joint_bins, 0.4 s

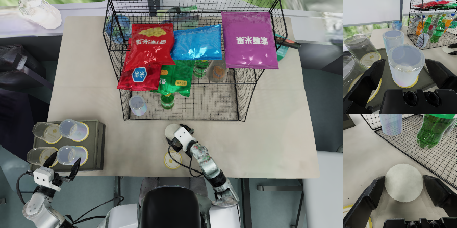R joints -14 -17 22 -27 9 56 17, 278 -14 10, 60 56 -57, 69 -73 0, 78. L joints 29 44 66 -4 -40 24 -67, 176 367 155, 91 -27 -31, -29 -96 0, 81. Camera 136 -3 843, 26 0 -96, -3 -100 -1

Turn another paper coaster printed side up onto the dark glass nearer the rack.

120 130 122 109 131 157 128 205 146 130 152 134 120 131 109 255
